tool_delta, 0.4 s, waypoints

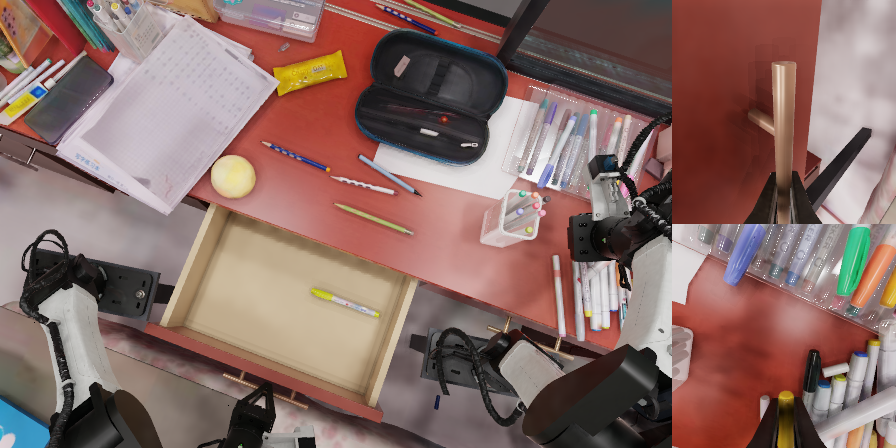R 381 803 126, 1 98 21, 100 -2 6, 11. L -123 959 -131, 24 71 67, -25 71 -66, 9. Camera 1027, 0 99 17, 100 0 0

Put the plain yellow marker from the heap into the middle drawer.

R524462378507497481489 L500500500500500500491
